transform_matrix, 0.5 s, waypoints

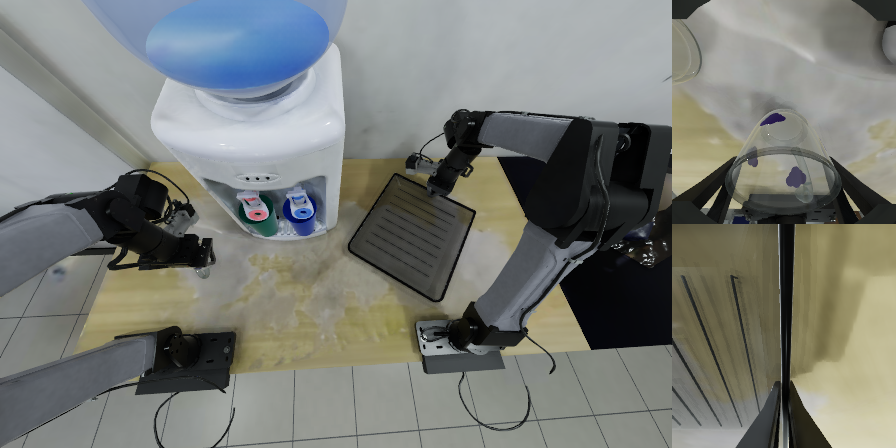R 397 -341 23, -1 0 -100, 82 -57 -1, 8. L 198 327 51, -2 0 -100, 0 -100 0, 91. Camera 48 -3 563, 42 -5 -91, -5 -100 3
right matrix: 0.572 0.820 -0.008 0.397 0.820 -0.572 0.005 -0.341 -0.001 -0.009 -1.000 0.023; gripper: 0.008
left matrix: 1.000 0.005 -0.018 0.198 0.005 -1.000 0.000 0.327 -0.018 0.000 -1.000 0.051; gripper: 0.091

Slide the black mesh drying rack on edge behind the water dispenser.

right matrix: 0.573 0.820 -0.014 0.397 0.820 -0.573 0.003 -0.342 -0.005 -0.014 -1.000 0.016; gripper: 0.000
left matrix: 1.000 0.005 -0.010 0.200 0.005 -1.000 -0.004 0.327 -0.010 0.004 -1.000 0.048; gripper: 0.092
